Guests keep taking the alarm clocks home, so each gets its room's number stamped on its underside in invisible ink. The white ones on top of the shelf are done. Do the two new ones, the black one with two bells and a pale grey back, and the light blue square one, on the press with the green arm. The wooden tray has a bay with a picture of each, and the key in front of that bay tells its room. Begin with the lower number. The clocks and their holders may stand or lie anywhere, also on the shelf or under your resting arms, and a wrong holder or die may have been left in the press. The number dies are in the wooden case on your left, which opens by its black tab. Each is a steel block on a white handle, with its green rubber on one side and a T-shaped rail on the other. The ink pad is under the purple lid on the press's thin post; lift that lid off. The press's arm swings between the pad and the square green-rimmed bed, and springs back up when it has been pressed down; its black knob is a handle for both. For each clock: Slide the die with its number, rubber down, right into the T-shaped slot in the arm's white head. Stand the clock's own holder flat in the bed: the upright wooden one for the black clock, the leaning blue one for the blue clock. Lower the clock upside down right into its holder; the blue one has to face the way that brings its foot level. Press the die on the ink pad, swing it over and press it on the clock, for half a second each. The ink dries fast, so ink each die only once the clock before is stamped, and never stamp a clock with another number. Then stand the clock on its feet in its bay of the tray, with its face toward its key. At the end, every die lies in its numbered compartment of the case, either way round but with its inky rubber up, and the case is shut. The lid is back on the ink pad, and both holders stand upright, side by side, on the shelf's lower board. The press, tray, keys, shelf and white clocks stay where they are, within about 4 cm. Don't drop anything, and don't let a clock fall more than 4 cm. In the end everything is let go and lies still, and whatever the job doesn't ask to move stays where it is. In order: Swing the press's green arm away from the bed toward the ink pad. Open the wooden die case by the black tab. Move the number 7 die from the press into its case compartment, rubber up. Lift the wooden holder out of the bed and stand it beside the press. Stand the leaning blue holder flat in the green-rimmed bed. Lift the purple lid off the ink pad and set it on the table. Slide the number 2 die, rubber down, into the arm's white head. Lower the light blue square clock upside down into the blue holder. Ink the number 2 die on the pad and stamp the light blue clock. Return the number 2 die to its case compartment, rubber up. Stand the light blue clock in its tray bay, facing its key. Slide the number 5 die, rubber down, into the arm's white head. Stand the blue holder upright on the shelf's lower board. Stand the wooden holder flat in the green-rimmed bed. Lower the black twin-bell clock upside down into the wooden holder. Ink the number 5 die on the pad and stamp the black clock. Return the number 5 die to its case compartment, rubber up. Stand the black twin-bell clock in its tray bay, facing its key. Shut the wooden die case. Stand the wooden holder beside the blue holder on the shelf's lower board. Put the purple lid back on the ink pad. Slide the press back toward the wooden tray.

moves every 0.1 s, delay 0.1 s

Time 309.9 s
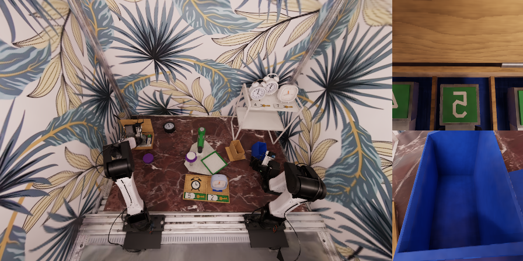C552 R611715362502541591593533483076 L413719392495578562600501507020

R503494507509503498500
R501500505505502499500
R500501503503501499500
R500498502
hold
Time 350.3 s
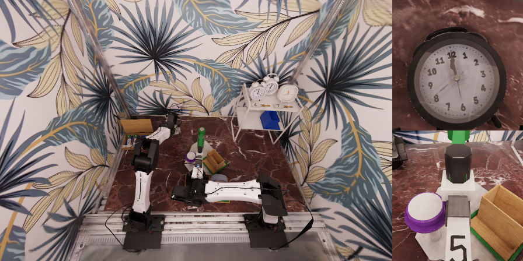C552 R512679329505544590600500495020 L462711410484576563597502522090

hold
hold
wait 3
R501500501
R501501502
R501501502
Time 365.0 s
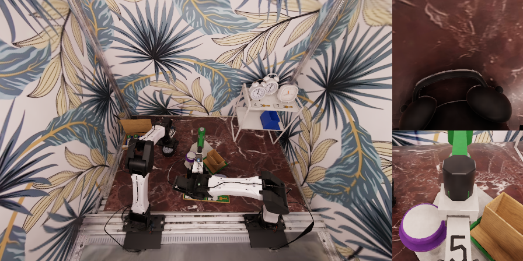C552 R513680336504545589600501495020 L461716377505599512595499470090

L496501484492499504500
L497500489494499503480
L497500492495499503480
L498500494496499503486
L498500494497499502486
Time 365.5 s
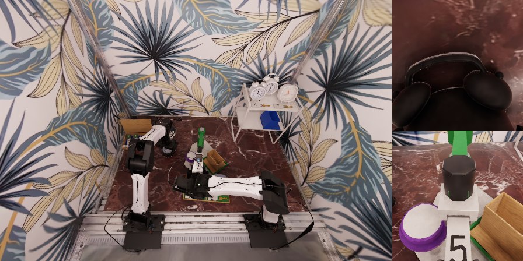C552 R513680336504545589600501495020 L461716374503600507595499470085

L498500494498500502486
L498501495
L498501495
L498501495
L498501496
L498500496
L498501496
L498501496
L499501496
L499500496
L499500496
hold
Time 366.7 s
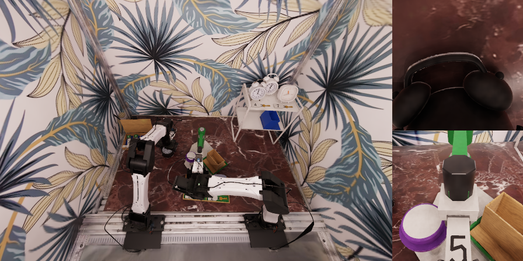C552 R513680336504545589600501495020 L461716373501600505595501470085

hold
hold
R500501501501501500514 L501484500
L501468500
R500501500500501500519 L501450501
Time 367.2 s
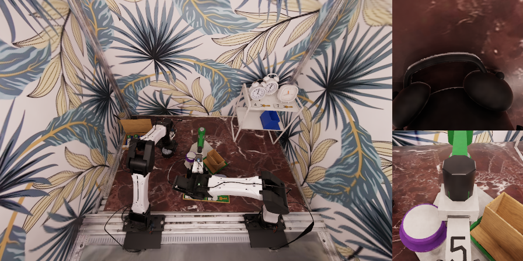C552 R513680337504544590600502494032 L460715371500600501595500470085

R500501498500500498508 L502433508504500498490
R498497482 L508422512508493493490
R497493468 L511419508510487489490
R494474472498496502500 L516432501509477482490
R495459481496493505500 L522445498510471477490
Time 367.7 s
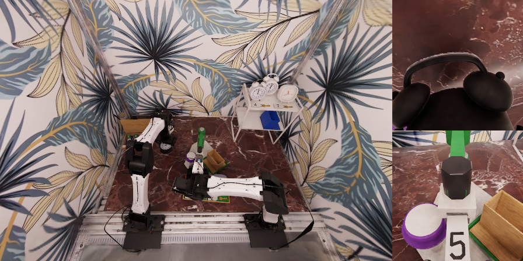C552 R510676330501545589600504496039 L462694369505600502598496481085

R498446505493489512516 L526455499509466473490
R496435520489484519516 L527461501508464470490
R491438531486479523526 L529461507508463468490
R482449533485475524518 L531460511508464467490
R471462530485470524514 L533456512507465465490
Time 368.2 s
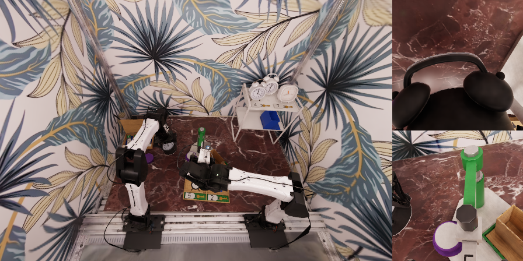C552 R513655342478554581596529506073 L469686362528596507593471524085

R465468526485468524505 L533454513506466464490
R462478521489472521500 L533452512503467463490
R461484517493476518500 L533450512501469462490
R465491506496482512500 L534448512499471461490
R470497499498486507500 L534447510497473460490
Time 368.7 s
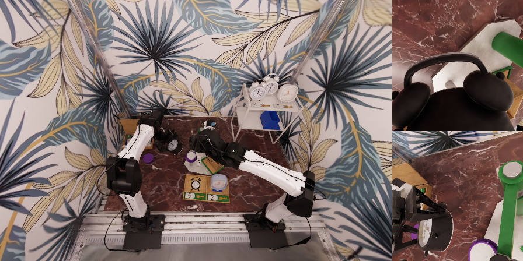C552 R507651353453557568586548519076 L477679359551585515565451557085

R478496496499490505500 L534445509495476459490
R484492497501493505500 L533443508493479459490
R486490498501495505500 L530445509494483463490
R487491498502495504500 L526447508496487467490
R490492499502496504500 L519454510501492475490
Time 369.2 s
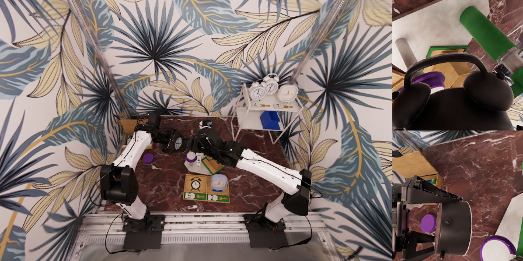C552 R503651352448557564583550524076 L485671358572566519526448582085

R493496500501498502500 L514459510506496481490
R497499500 L510463511510499486490
L508466510511501489490
L507467510512502491490
L507468510512502491490
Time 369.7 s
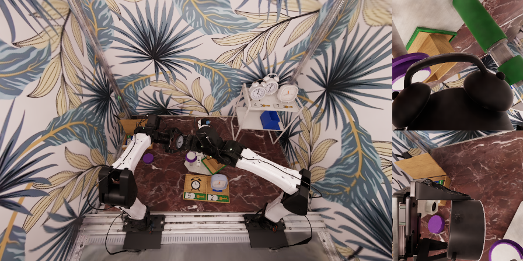C552 R501650352445555563582551526076 L487668358577560521516450585085

L506470510512502493490
L504475509510502494490
L502482508508502497490
L501490506505501498490
L501497503
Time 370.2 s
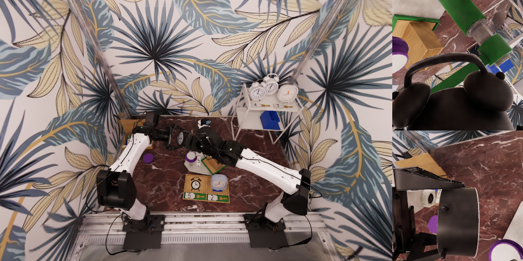C552 R501650352445555563582551526076 L488660360581553525513441580085

hold
L500503500
L500503500
L499503499
L500503499
L500503499
L500503499
L500503499
L499503500
L500503500
L500503499
L500503499
L499503500
L499503500
R494505506 L499503500
R488510512501501500500 L500503500
R484514517501502500500 L500503500
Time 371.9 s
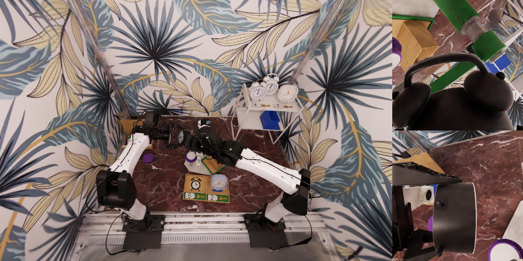C552 R500652353446556563582551525076 L488660360582552525513440579085

R483512519 L499502500
R486506518502502503500 L499502500
R489499517503502504500 L500502500
R491496515503502504500
R492496514503502504500
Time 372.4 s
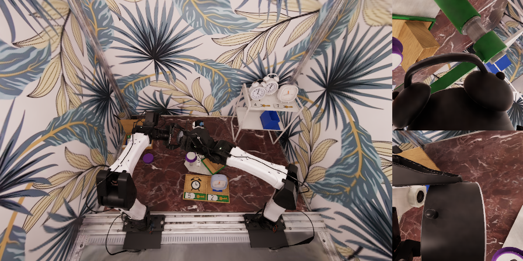C552 R495658356448557563584549525076 L488660360581552525513441579085

R494497513502502503500
R495498512502501503500
R494498513502501503500
R495499514502501503500
R496499513502501502500
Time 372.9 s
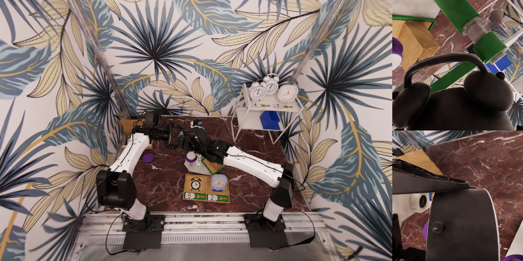C552 R493659358447556564583550525076 L488660360581552525513441579085

R498498511
R498496509
R499495509502501503500
R499495509502501502500
R499496508502501502485
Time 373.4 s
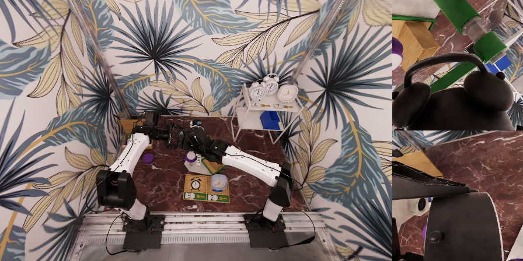C552 R492659359448556564583550524076 L488660360581552525513441579085

R499497507501500502485
R500498504501500501491
R499499502
hold
hold
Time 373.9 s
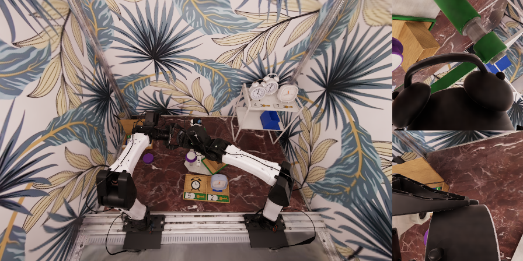C552 R492658362447554565583551524062 L488660360581553525513441580085

R499500499500499500483
R499500499499499500483
R499500499499499500491
hold
R499500498
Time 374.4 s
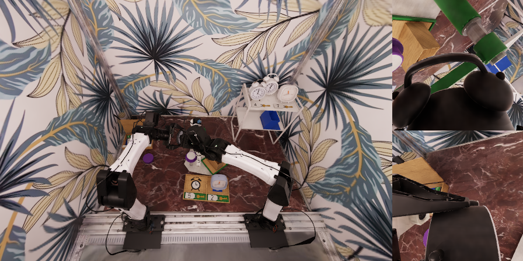C552 R492659362448555565583550524046 L488660360581553525513441580085

R499499498
R500499498500500500483
R500499499500500500483
R500498499500500501487
R500499500500500501487
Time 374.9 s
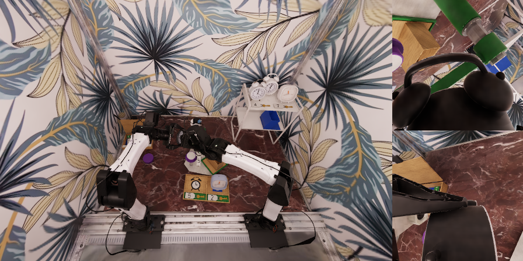C552 R493659362448555565583550524042 L488660360581553525513441580085

R500499499500500501487
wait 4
L500500500500500500514
L500500500500500500506
L500500500500500500505
hold
R501499501
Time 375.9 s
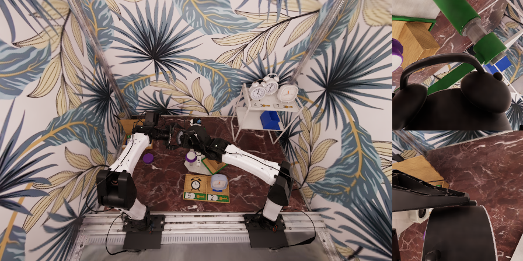C552 R492659362447555564583551524042 L488660360581553525513441580090

hold
L486492495
R502499501 L472484491
R502498500 L463474484505504504500
R501498500 L462465479511510507500
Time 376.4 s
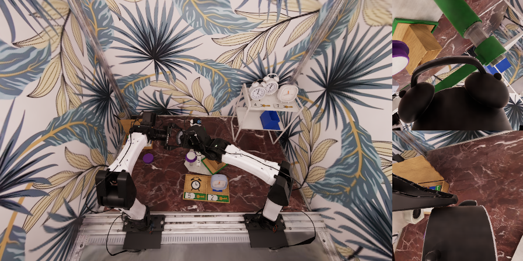C552 R492659362447555564583551524042 L481659360580554527513441580090

R513489500500500498490 L484472475517519511500
R526480500500499497490 L503485473520524514500
R544467497499497495490 L515498474521526517500
R558455496499495494490 L518502478523526519500
R566454493498492490490 L515499483527525520492
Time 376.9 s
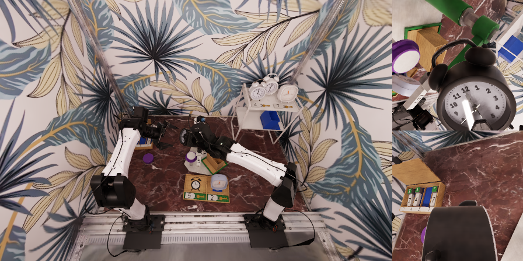C552 R505650363449557565584549524042 L481653352577560520544427552089

R567458490496489487490 L512496486529524521492
R566479485492484480490 L511495487531524521488
R567501482489479473490 L510492487532524521492
R555533478485475467490 L509489487533524521489
R543555476483472465490 L509488488533524521493
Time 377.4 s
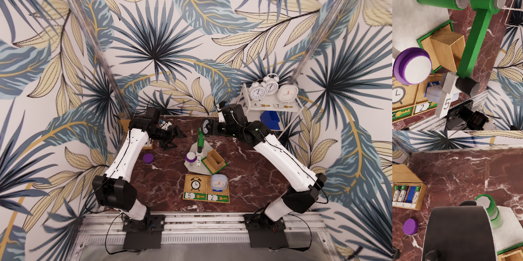C552 R532641364456570556590531532042 L488655347569570517570429509071

R526574475482471464490 L509488489533524521491
R514585478482471465490 L509489490533523520494
R508588482483474468490 L508489492534523520493
R506583485485477471490 L508488493535523520500
R504562488489483481490 L508490494535523520500
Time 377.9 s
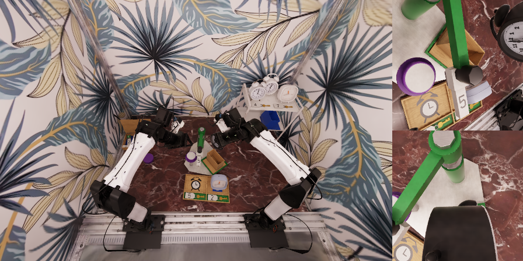C552 R537666359472590534585507552042 L494655342560577521579448466061

R502546491494488488490 L508492495534522520500
R500528494496492493490 L507494496533522519500
R498516497498495496490 L508493498533522519500
R497507498499496497490 L505492500530518516500
R498507496498497497490 L504490501527515514500
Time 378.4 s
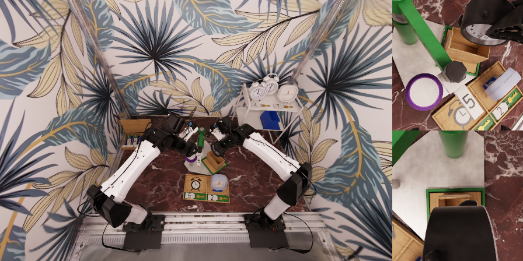C552 R538676358477593529581502558042 L500656338552580530568483429061

R499508494497497497490 L499489504520509509500
R499509493496497497490 L497489506514504505500
R500508494496497497490 L495490506510500502500
R501508494496498497490 L495490504507499501500
R502507495496499497490 L496490502506499500500
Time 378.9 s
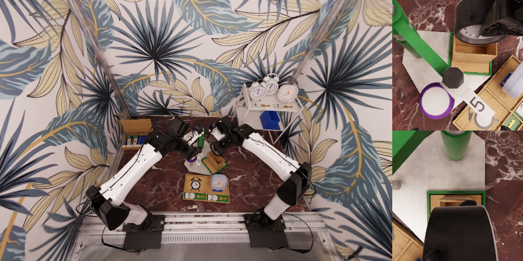C552 R537677357478594527580501560042 L501656338548580536562498422061

R501504496 L496489502505499500500
R501501498 L497490501505499500500
L499493501503499500500
R499497501 L500496501
R499497502 L501498501
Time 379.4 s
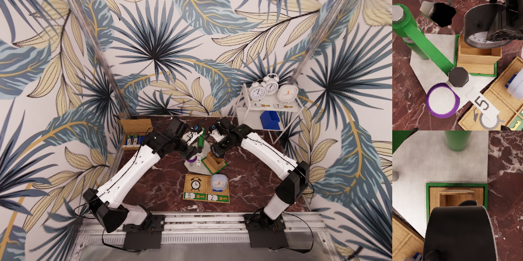C552 R538678356480595525580501561042 L500654338547579540563501422061

R499497502 L501498501
R498497502 L501498501
R499497502 L501498501
R499498501 L501498501
hold
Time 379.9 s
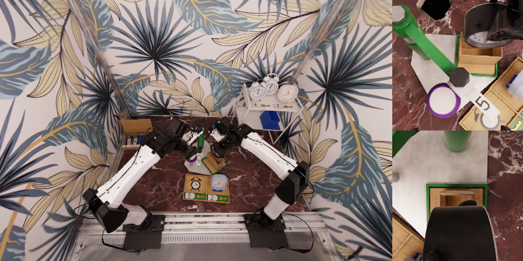C552 R538678357479594525580501561042 L500653339547578540563502422061

hold
hold
L501502500
L501502500
L501502500
L500502500
L500502500
L500502499
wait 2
R499503500500501500490
R498506501499502500490
R497508501498503500490
R498510501499503500490
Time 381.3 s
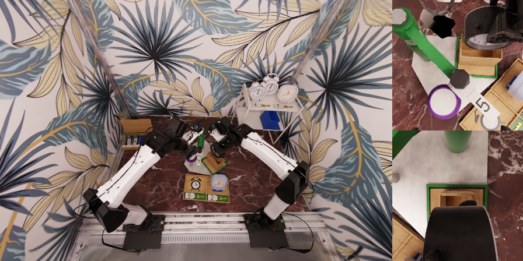C552 R537678357479595525580501560042 L500653339548578541563502422061

R498511501
R499511501
R500511500
R501512499
R501512500
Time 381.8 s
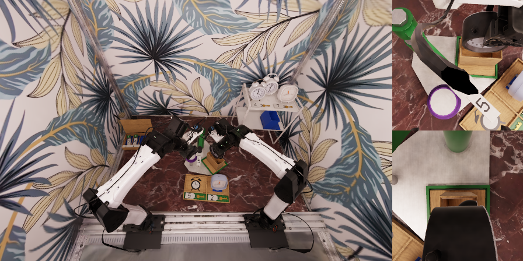C552 R537681357479595525581502559042 L500653339548578541563502422061

R502513499
R501510500
R501509500
R501510500
R502512500
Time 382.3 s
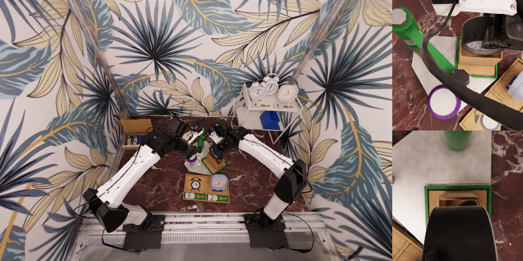C552 R537684357480595525581502559042 L500653339548578540563502422061

R502510499
R502509500
R502509500
R502511500
R503509500
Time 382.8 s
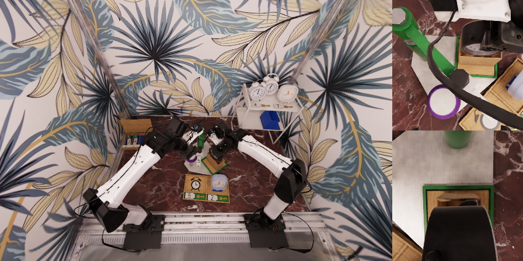C552 R537688357480595524581502559042 L500653339548578540563502422061

R502510500
R502513500
R502515501
R502514501
R501511502
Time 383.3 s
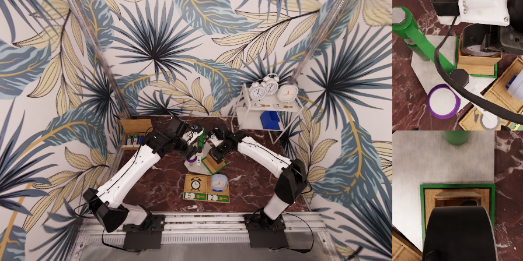C552 R537690357480595525581502559042 L500653339548578540563502422061

R501512502
R502515501
R502513501
R502513501
R502514501
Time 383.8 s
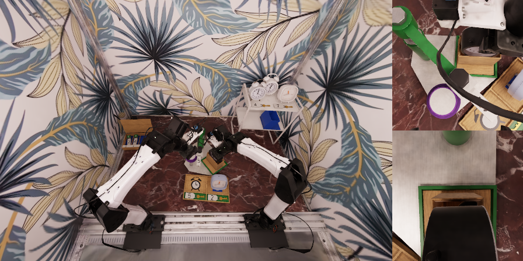C552 R537692357480595525581501559042 L500653339547578540563502422061

R502516501
R502514501
R502514501
R502514501
R502516501
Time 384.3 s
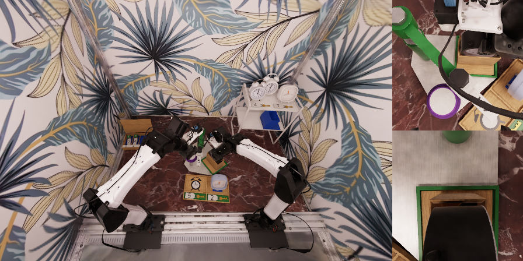C552 R537696357480595525581501559042 L500653339547578540563502422061

R502514501
R502511501
R502508501
R503507501
R503507501
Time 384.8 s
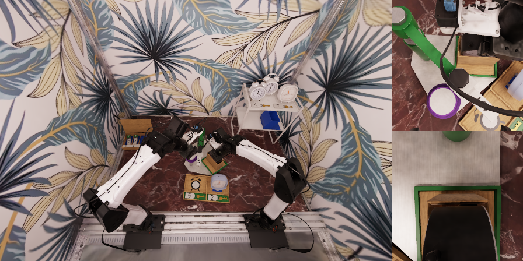C552 R537697357480595525581501559042 L500653339547578540563502422061

R502506500
R501504500
R501502500
hold
hold
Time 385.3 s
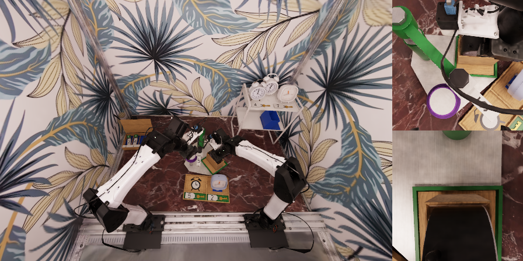C552 R537699357480595525581501559042 L500653339547578540563502422061

hold
R501500499499500500514 L506508506
R501500499499500500505 L512517511
R501500499499500500521 L516523515
R501500499499500500514 L519525519
R504487495499500500510 L515516517
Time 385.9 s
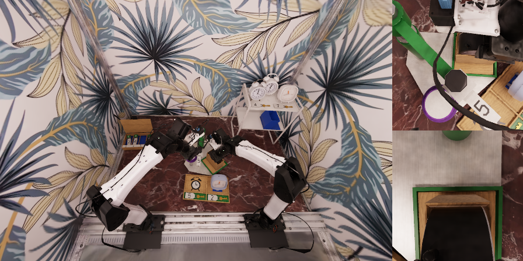C552 R537699357480595526581501559064 L503660340547580537562500422061

R506473491 L510505514503499498500
R513451485500501500500 L506498511504499498500
R517429482503502502500 L504497509504499498500
R538429476512508506500 L503498508503499499500
R559442472519513508500 L502499507
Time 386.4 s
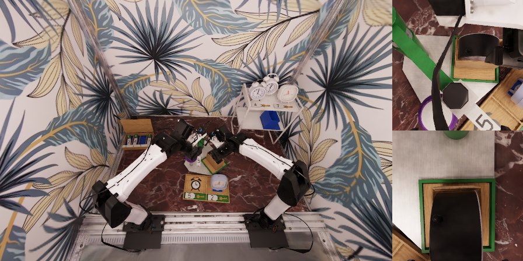C552 R540684354477593529582502558064 L505662342548579538562500422061

R577463468523518509490 L501499506
R579471475526521510490 L501500505
R573472483530521511490 L500501503
R570469487532521511500 L500501502
R560470490529518510500
